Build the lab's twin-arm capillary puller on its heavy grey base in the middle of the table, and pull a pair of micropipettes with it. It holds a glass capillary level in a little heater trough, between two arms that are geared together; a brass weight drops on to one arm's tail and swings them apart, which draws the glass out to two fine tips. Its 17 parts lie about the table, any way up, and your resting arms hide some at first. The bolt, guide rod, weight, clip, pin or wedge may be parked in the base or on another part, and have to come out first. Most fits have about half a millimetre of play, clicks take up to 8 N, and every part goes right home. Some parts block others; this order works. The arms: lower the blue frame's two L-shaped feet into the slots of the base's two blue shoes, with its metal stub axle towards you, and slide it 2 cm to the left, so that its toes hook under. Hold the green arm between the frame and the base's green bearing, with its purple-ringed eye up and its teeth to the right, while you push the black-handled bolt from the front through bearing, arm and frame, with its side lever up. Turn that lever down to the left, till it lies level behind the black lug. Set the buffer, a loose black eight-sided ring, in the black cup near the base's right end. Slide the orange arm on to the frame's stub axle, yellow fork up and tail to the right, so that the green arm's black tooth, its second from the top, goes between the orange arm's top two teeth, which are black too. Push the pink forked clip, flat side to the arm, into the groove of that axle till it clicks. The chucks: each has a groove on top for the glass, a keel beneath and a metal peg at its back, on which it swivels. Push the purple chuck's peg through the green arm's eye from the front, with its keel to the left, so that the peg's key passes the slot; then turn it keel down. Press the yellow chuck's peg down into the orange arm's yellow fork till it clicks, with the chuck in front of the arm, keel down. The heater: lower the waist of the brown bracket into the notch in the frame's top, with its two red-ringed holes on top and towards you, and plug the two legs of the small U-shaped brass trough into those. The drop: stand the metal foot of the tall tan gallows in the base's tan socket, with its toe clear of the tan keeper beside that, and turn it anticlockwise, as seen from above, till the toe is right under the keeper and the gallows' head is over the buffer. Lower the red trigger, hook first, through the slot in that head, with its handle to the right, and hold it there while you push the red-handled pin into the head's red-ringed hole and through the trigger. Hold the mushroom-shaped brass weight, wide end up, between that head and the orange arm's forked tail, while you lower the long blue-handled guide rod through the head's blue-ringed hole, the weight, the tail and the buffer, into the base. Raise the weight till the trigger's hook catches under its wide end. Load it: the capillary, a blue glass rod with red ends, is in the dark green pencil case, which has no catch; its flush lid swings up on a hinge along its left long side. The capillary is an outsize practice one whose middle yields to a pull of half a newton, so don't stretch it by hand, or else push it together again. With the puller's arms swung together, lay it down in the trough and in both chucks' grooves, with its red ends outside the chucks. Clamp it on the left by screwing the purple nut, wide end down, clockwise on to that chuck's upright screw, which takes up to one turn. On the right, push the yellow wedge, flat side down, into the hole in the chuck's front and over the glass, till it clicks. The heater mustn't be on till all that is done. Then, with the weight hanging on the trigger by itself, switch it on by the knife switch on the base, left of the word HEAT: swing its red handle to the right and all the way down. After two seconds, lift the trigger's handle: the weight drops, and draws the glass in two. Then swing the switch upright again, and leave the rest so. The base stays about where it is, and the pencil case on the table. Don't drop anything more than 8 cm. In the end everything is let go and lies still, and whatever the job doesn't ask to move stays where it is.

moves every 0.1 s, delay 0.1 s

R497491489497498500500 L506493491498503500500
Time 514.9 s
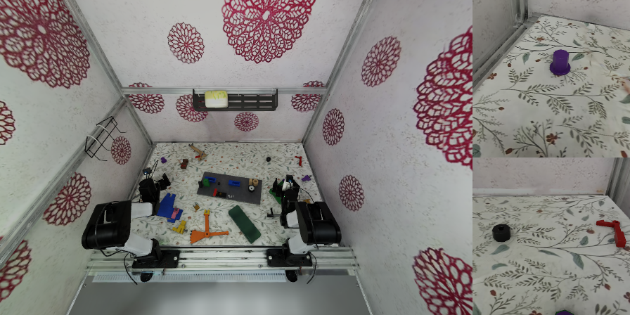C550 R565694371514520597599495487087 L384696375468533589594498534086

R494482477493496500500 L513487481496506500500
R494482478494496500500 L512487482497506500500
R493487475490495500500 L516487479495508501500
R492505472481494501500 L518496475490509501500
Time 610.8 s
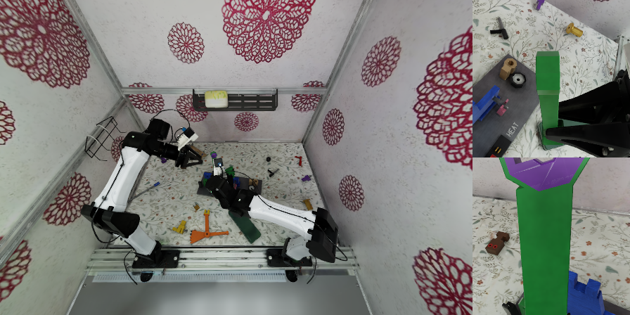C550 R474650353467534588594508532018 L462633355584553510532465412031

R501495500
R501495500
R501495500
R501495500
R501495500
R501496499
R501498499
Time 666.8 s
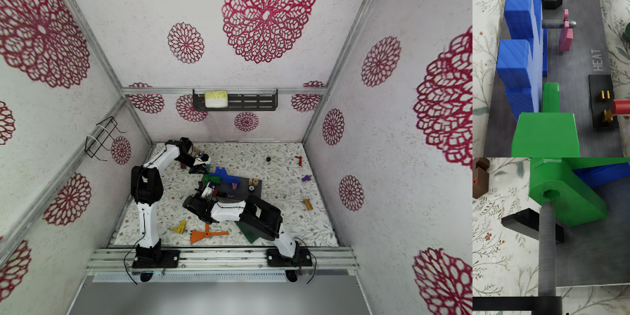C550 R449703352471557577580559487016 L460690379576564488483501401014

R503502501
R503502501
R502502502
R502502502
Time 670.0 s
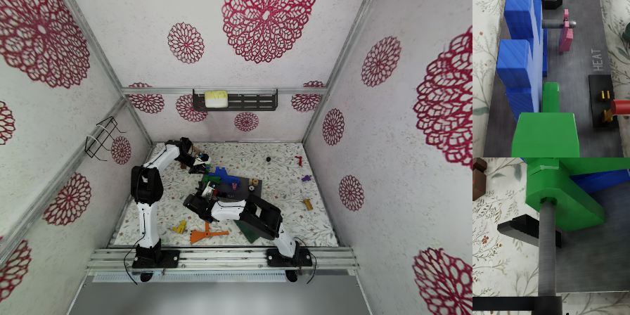C550 R449703354472557577580558487016 L460690379576564488483501401014

hold
hold
hold
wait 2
R500499501501501500490
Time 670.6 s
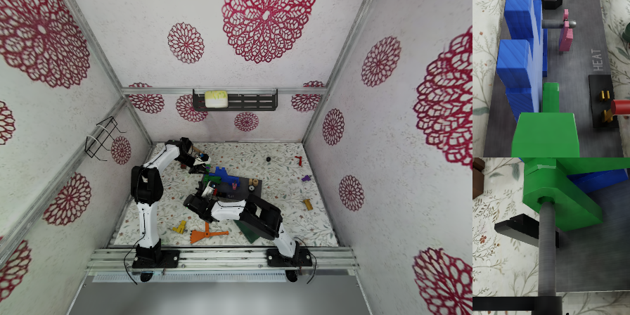C550 R449704353472558577581557486016 L460690379576564488483501401014

R500499503
R501499504
R502500504
R502500505
R502499506
R502499506
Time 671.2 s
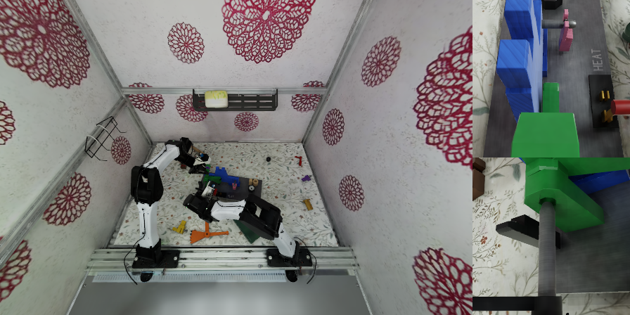C550 R449703354472558577581557486016 L460690379576564488483501401014

R502499506
R501499505
R501499505
R501499505
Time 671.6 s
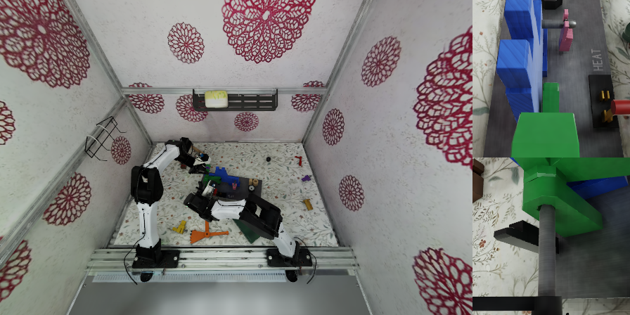C550 R450703355473558577581557486016 L460690379576564488483501401014

R500499504
R500499504
R501499504
R501499503
R501500503
R501499503
R501499503
R501500503
R501500503
R501499503
R501499503
R501500503
R501500503
R501499503
R501499503
R501499503
R501500503
R501499503
R501499503
R501499503
R501499503
R501499503
R500499502
R500499502
R500499502
R501499505
R501500508
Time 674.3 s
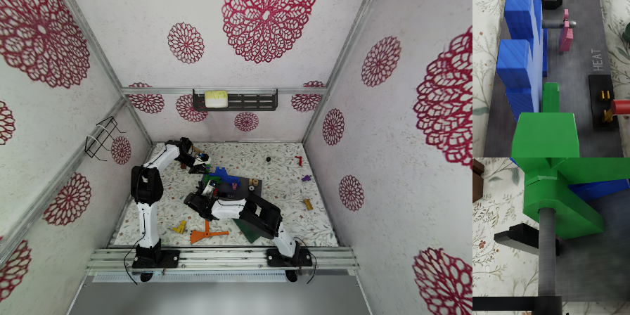C550 R450703355472558577581557486016 L460690379576564488483501401014

R501499508
R502499509
R502499508
R502499507
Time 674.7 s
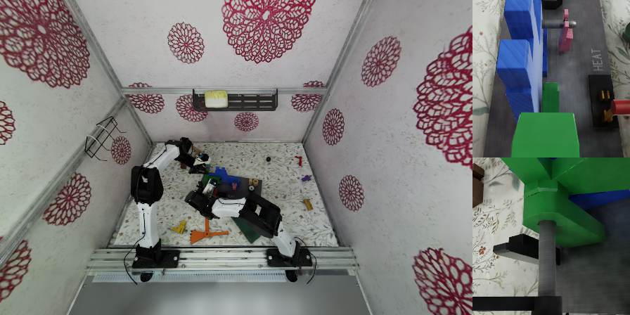C550 R450703358472557577581557486016 L460690379576564488483501401014

R502499508
R502500509
R502499510
R502499513
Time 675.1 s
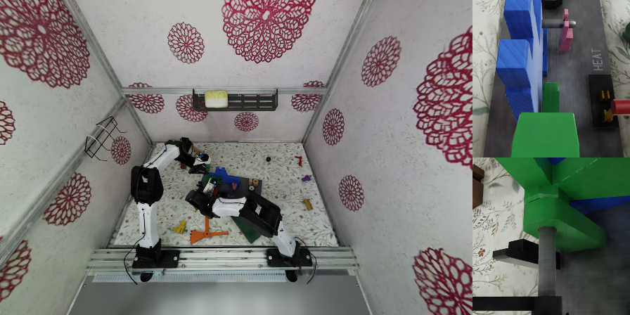C550 R450703359472557577581557487016 L460690379576564488483501402014

R500500500500500500490
R500500500
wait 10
R501499502
R502498505501502501490
R503498507502503501490
R505497509502504501490
R505497508502504501490
R505498508503504501490
R505498508502504501490
R505499507502504501490
R503499507501504501490
R502499507501504501490
R502497507500503502490
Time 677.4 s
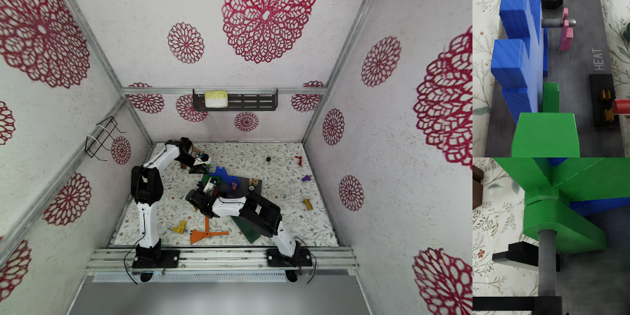C550 R450703359472558577581557487016 L460690379575564488483502402014

R501494508500503502490
R502493508501502502490
R502491509502501502490
R504491509503501502490
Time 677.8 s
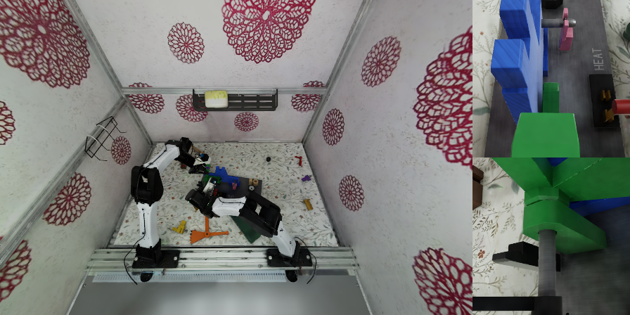C550 R450703359472558577581557486016 L460690379575564488483502402014

R505492509504501502490
R506494509505502501490
R507497508505503500490
R507499507504504500490
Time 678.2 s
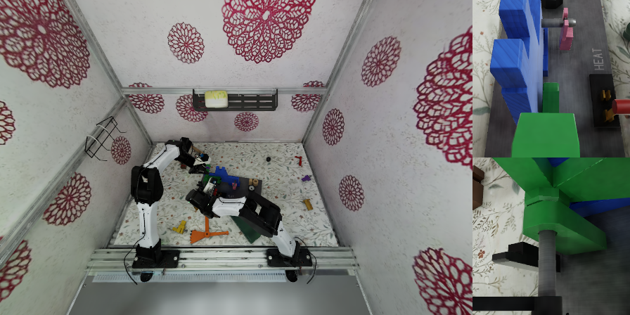C550 R450704359472557577581557487016 L460690379575564488483502402014

R506501506503505499490
R505501505502505499490
R504502505501505500490
R502500505500504500490
R501499505499504500490
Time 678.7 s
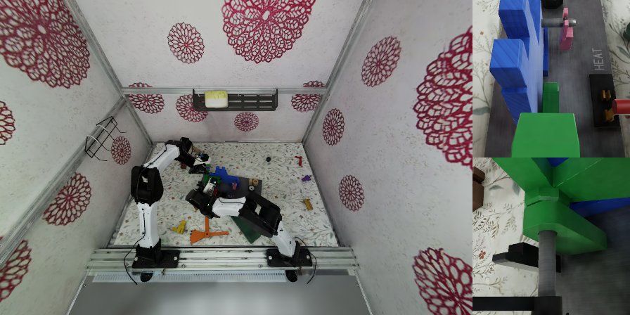C550 R450704359472557577581558487016 L460690379575564488483502402014

R501496506499503501490
R501494507500501502490
R502493507
R503492508502500502490
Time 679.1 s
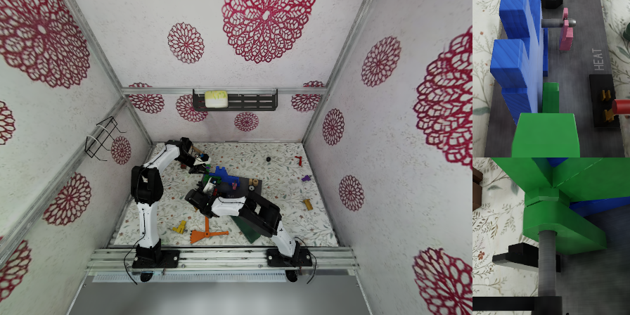C550 R450703359473558577581557485016 L460690379575564488483502402014

R504494507503501501490
R505495507503501501490
R505496507503502501490
R504497506502502501490
R504497506502502501490
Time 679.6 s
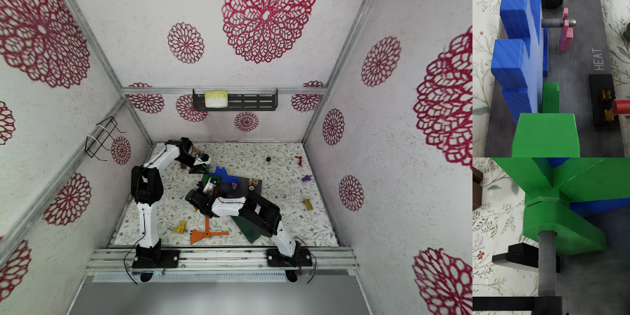C550 R450704359473557577581557486016 L460690379575564488483501402014

R504497506502502501490
R504497506502502501490
R504497506502502501490
R504497506502502501490
R504497506502502501490
R504497505
R504497505
R504497506
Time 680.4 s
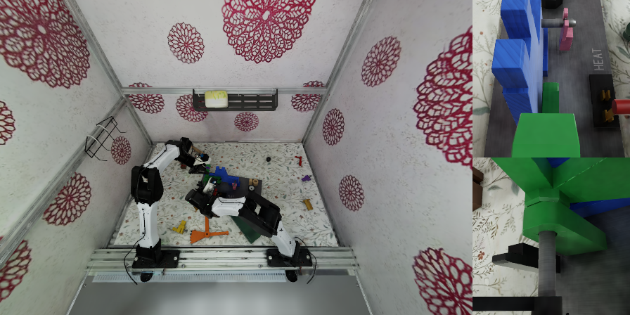C550 R450704359473557577581557486016 L460690379575564488483501402014

R504497505
R505497508
R505497511
R505497514
R505497516
R500500500500500500490
R500500500
hold
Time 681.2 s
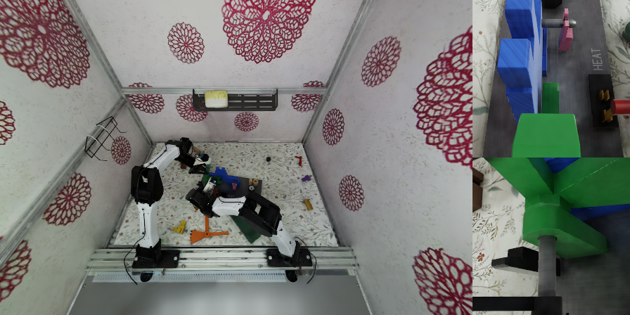C550 R450704360472557577581557486016 L460690379575565487483501402014

hold
hold
hold
R500500499
R500500500
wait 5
R501499502
R503498504501501500490
R504497506501502500490
R505497507502503500490
R506496509502503500490
R507495511503504501490
R507495510503504500490
R507496510503504500490
R507497509503504500490
R507498508502504500490
R506498507501504500490
R504498507501504500490
R503495507501503501490
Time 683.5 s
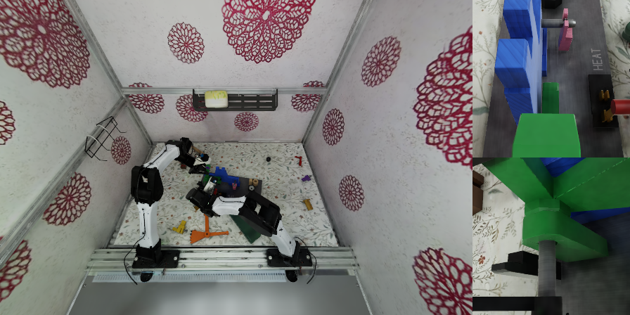C550 R450704361472557577580558486016 L460690379575564487483501402014

R502493508500502501490
R503490509501501501490
R503488509502500502490
R505488510503501501490
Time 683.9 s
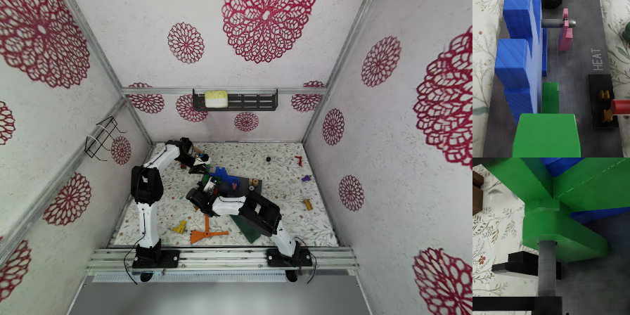C550 R450703361473557577580558486016 L460690379575564487483501402014

R507489510504501501490
R509492509505502500490
R510495508505503499490
R509497506504504498490
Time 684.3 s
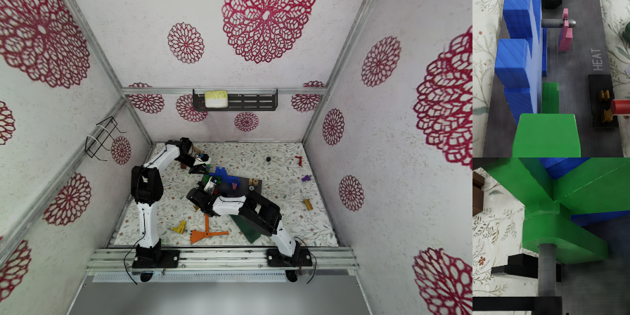C550 R450704361472556578580558487016 L460690379575564487483501402014

R509500504503505497490
R507501503502505498490
R506502502500505498490
R504500502500504498490
R502499502499503498490
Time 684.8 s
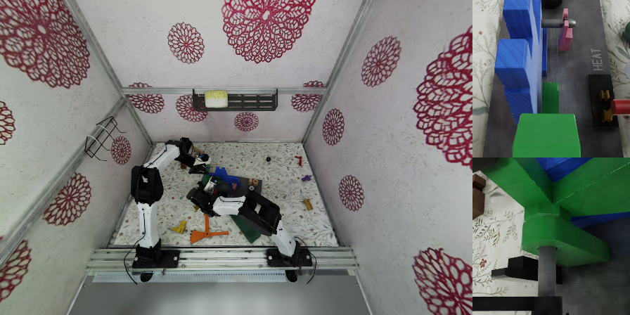C550 R450704362472556578579559486016 L460690379575564487483501402014

R502495503499502499490
R501492504500501500490
R503491505
R504490506502500501490
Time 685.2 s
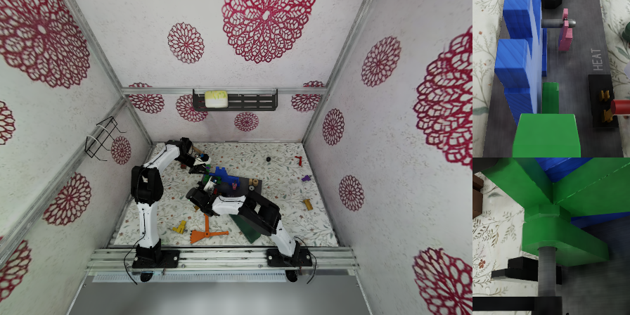C550 R450704362473557578580558485016 L460690379575564487483501402014

R505491505503501500490
R506493505503501499490
R506494504
R506496504
R506495504
R506495504
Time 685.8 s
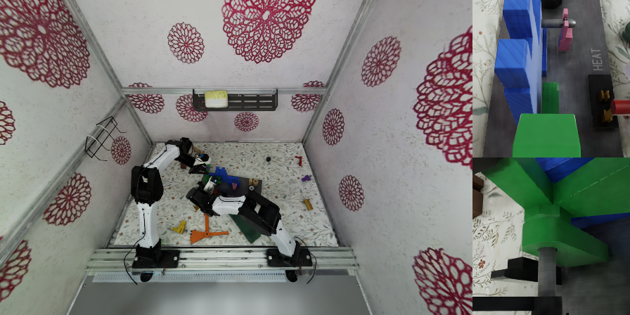C550 R450704362473556578580558486016 L460690379575564487483501402014

R506495504
R506495503
R506495503
R506495503
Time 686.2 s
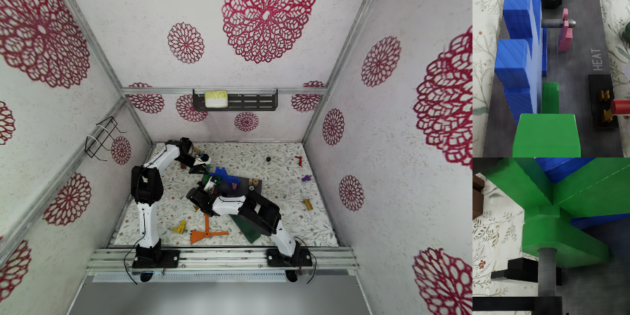C550 R450704362473556578580558486016 L460690379575564487483501402014

R506495503
R506495503
R505495503
R505495503
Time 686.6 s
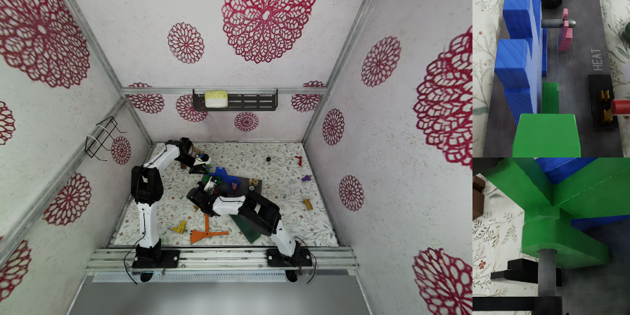C550 R451704362473556578580558487016 L460690379575564487483501402014

R505495502
R505495502
R505495502
R505495502
R505495502
R505495502
R505495502
R504496502
R504496505500502500490
R504496508499501500490
R504497509
R504497512
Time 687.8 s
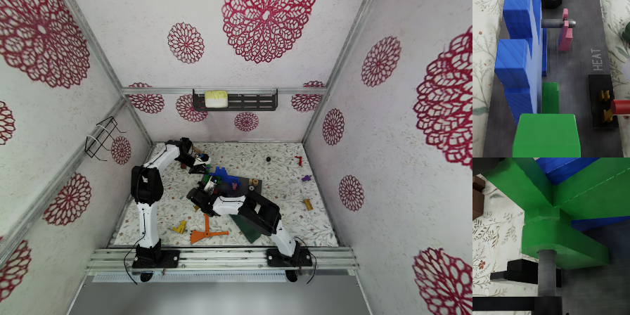C550 R451704362472556578580558487016 L460690379575564487483501402014

R504497515499500499490
R503497515
R500500500500500500490
R500500500
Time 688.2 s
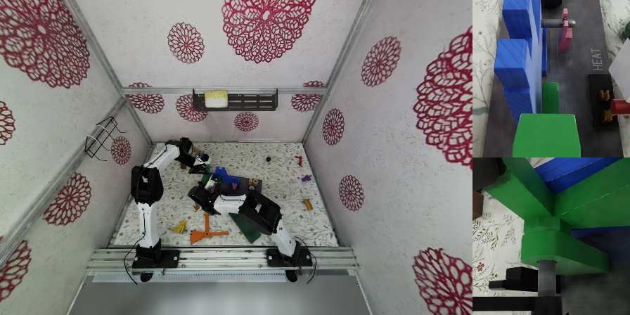C550 R451704363472556578581558488016 L460690379575564487483501402014

hold
hold
hold
hold
R500500500500500500490
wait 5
R501499503500501500490
R503498505501502500490
R504496507
R505495509501504500490
R506494511501504500490
R507493513502505500490
R508493513502505500490
R508494513502505500490
R508495512502506500490
R507497511501506500490
R506496511501505500490
R504496511500505500490
R503493511500504501490
R501490512500503502490
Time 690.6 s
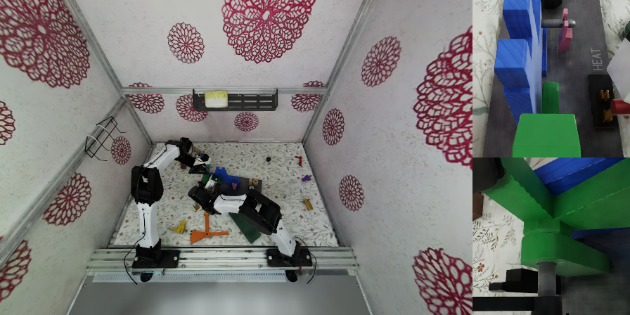C550 R451704364472557577581558487016 L460690379575564487483501402014

R502487513502503502490
R502484514503502503490
R505484514504503502490
R507485515505503502490
R509488514505504501490
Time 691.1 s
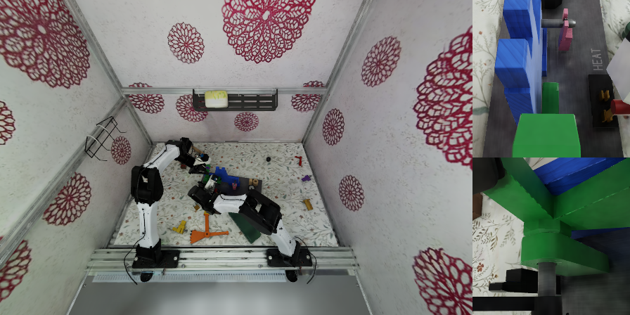C550 R451704364472557577581557487016 L460690379575564487483501402014

R511492514505505500490
R511495512504506499490
R511499511503507498490
R509500510502507498490
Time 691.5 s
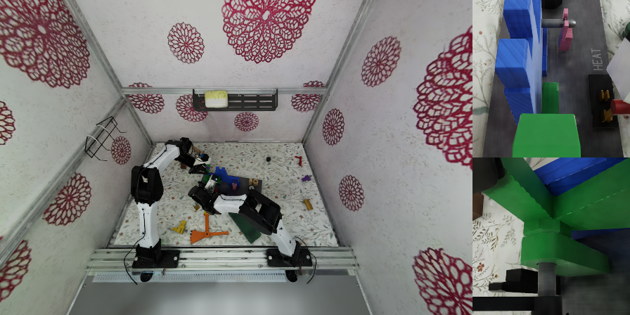C550 R451704364471556578581558488016 L460690379575564487483501401014

R507502509501507499490
R504500509500506499490
R502498509499505500490
R501494510500504501490
R500490511501503502490
R502488513502503502490
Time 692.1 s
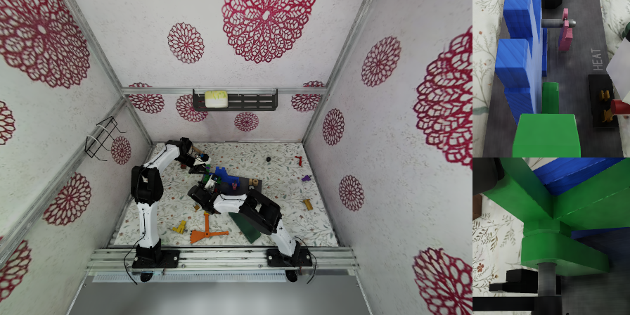C550 R451703364472557577581558487016 L460690379575564487483501401014

R504486514503503502490
R505488513504503501490
R507490513504504501490
R506492512503504501490
R506494512503504500490
R506493512503504500490
R506493512503504500490
R506493512503504501490
R506493512503504500490
R506494512503504500490
R506493512503504500490
R506493512503504500490
R506493512503504500490
R506493512503504500490
R506493512503504500490
R505495509502503500490
R503496507
R503497506501502500490
R502498504
R500499501500500500490
R499500499
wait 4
R500500503
R501499505
R502499508
R502499510499499500490
R503499513
R503499513
R500500500500500500490
hold
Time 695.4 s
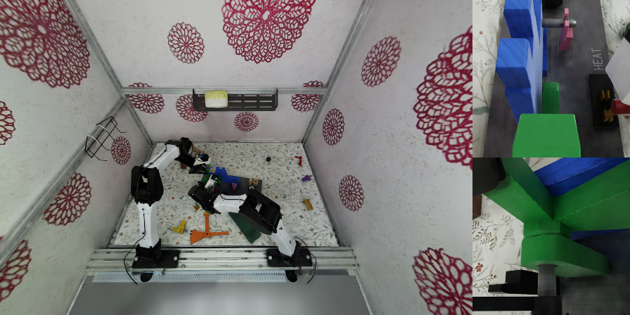C550 R451704364472557577581557487016 L460690379575564488483501401014

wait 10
R501498503
R503496506501501501490
R505495508501502501490
R506493511501503502490
R508492513501504502490
R509490516502505502490
R510491516502505502490
R510492515502505502490
R510494515502505501490
R510496514501505501490
R508496513500505501490
R506495513500504502490
R504492513500503503490
R502488514500503504490
R503484515501502504490
R503480517502502505490
R506481517503502504490
R509481518505503503490
R512485517505504502490
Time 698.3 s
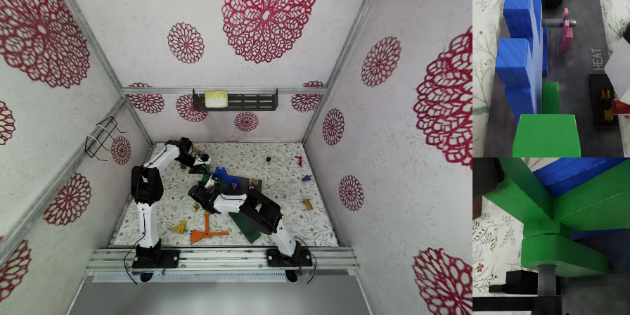C550 R451703364472557577581557487016 L460690379575564488483501402014

R514489517505505501490
R514494515504506500490
R514498513503506498490
R512500512501506498490
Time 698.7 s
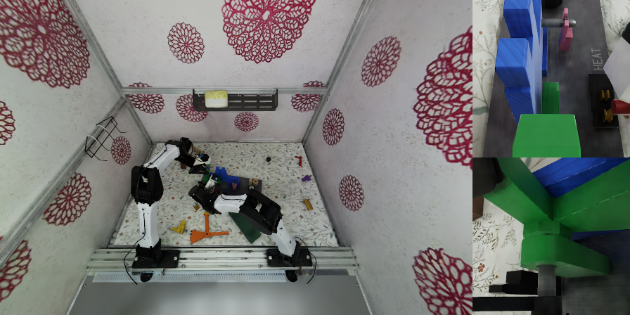C550 R451703364471557577580558488016 L460690379575564487483501402014

R510502511500506498490
R507500511499505499490
R504497511498504500490
R502492512499503501490
R501487514500502503490
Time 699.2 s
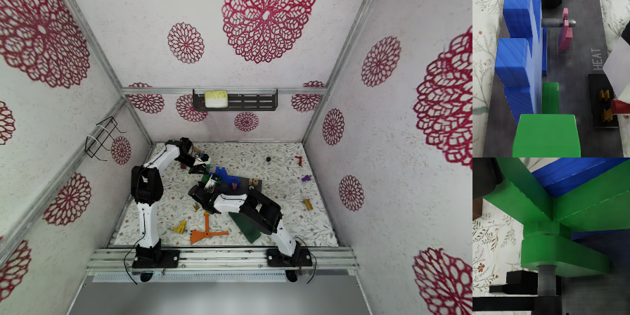C550 R451703364471558577580558487016 L460690379575564487483501402014

R503486515502502503490
R505484516503503503490
R507486516504503502490
R509488516504504502490
R509490515503504501490
R508492514503504501490
R508492514503504501490
R508492515503504501490
R508492515503504501490
R508492515503504501490
R508492514503504501490
R508492515503504501490
R508492515503504501490
R508492514503504501490
R508492515503504501490
R508492515503504501490
R506494511502503501490
R505495509502503501490
R504496507501502500490
R502497505
R501498503501501500490
R499499501500500500490
R499500500
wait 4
R500500503
R501500506
R502499508
R502499511
R503499513500500501490
R503499516
R503499518499499501490
R500500500500500500490
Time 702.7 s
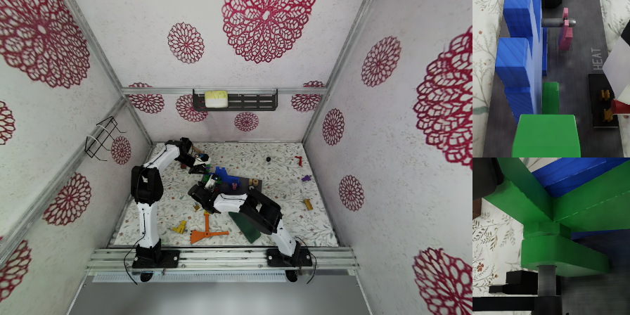C550 R451703364471558576581557487016 L460690379575564488483501401014

R500500500
hold
hold
hold
R500500500
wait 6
R501499503
R503497506501502500490
R505496508502503501490
R506495511503504501490
R508494513503505501490
R509493516504506502490
R510494515504506501490
R511495515504506501490
R510497514503506500490
R510499513503506500490
R508498513502506501490
R506498512501505501490
R503494513502504502490
R501490514502504503490
R502486515503503504490
R502481517504503504490
R506481517505503504490
R509482518507504503490
R512487517507505502490
R515491517507506500490
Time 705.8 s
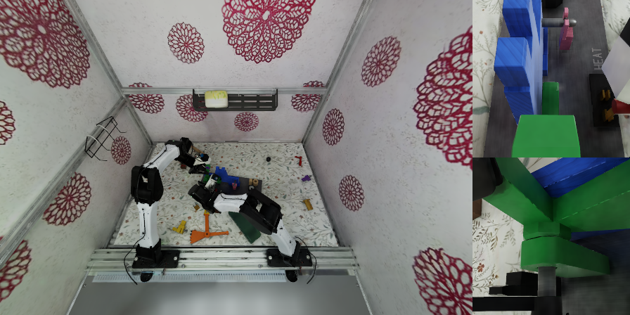C550 R451703364471558576580558487016 L460690379575565488483501401014

R515496515505507499490
R515501513503508497490
R513503512502508497490
R510505510501507497490
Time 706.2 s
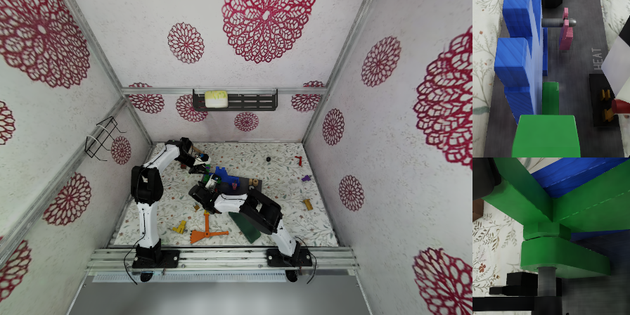C550 R451703364470557577580559487016 L460690379575565488483501402014

R507503510500506498490
R503500510499505499490
R501495511500504501490
R500489513501503503490
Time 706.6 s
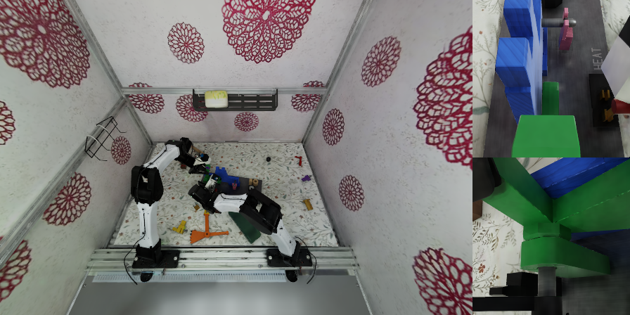C550 R451703364471558576580558486016 L460690379575565487483501402014

R502487515503503503490
R505484516505503503490
R507487516505504502490
R509489516505504502490
R509489516505504502490
R509491515504505501490
R509494514503505501490
